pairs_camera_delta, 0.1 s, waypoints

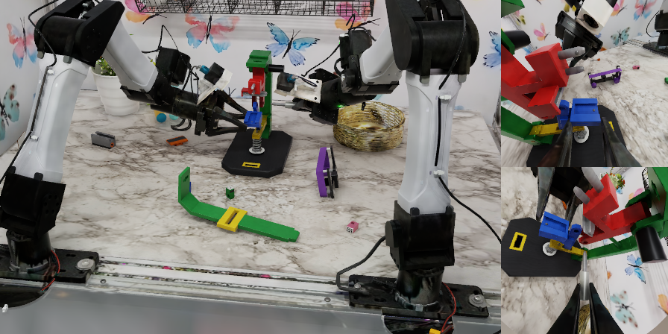R 100 -130 1239, -59 11 80, 14 -96 24, 12. L -15 -99 1240, 97 26 -3, -21 68 -70, 35. Camera 617, 0 -88 -48

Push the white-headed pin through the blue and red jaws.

R: position x=+0 y=+0 z=+0 rotation rx=+0.3 ry=+0.3 rz=+0.0 grip=-11 | L: position x=+4 y=+8 z=+10 rotation rx=-7.6 ry=-4.5 rz=+2.3 grip=-11
